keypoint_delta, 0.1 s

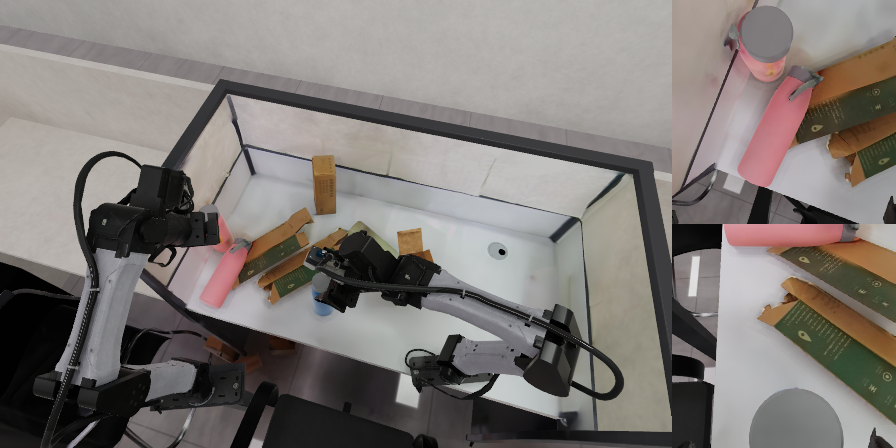R -31 772 294, -67 71 20, 32 2 95, 74. L -309 667 370, -4 89 46, 100 0 9, 92. Camera 982, -1 86 50, 100 1 0

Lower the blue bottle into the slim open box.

R494512504506505508506502498 L500500500
